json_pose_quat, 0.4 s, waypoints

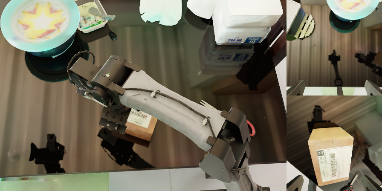R 257 6 148, 17 -11 -98, 90 -40 21, 92. L 272 355 302, 46 0 -89, 1 -100 0, 92. Camera -4 -4 858, 38 -5 -92, -6 -100 4
{"right": {"position": [0.257, 0.006, 0.148], "rotation": [0.096, 0.834, 0.541, 0.043], "gripper": 0.092}, "left": {"position": [0.272, 0.355, 0.302], "rotation": [0.001, 0.972, 0.003, 0.237], "gripper": 0.092}}

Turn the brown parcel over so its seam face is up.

{"right": {"position": [0.254, -0.004, 0.148], "rotation": [0.118, 0.827, 0.549, 0.020]}}
